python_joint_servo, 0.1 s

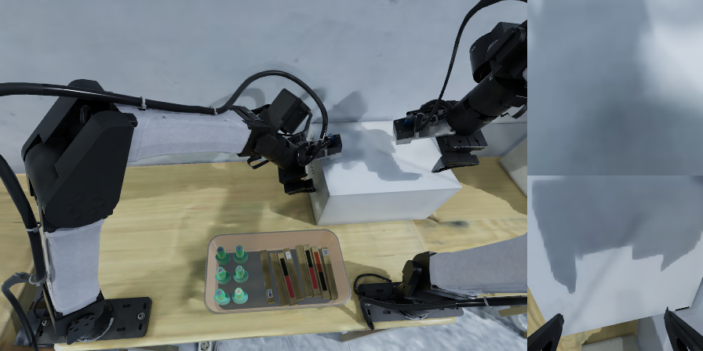R joints -16 79 75 -75 -3 -106, 256 -377 185, 21 0 -98, 98 0 21, 92. L joints -53 119 86 -21 17 35, 283 -139 84, 13 -63 -76, -99 0 -17, 92. Camera -84 2 572, 59 -5 -80, -6 -100 2
right.servo_j([-0.286, 1.372, 1.318, -1.316, -0.054, -1.842])
right.gripper.move(0.092)
left.servo_j([-0.921, 2.071, 1.507, -0.362, 0.293, 0.614])
left.gripper.move(0.092)

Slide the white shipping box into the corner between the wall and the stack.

right.servo_j([-0.236, 1.365, 1.310, -1.318, -0.033, -1.790])
left.servo_j([-0.915, 2.040, 1.475, -0.335, 0.298, 0.616])
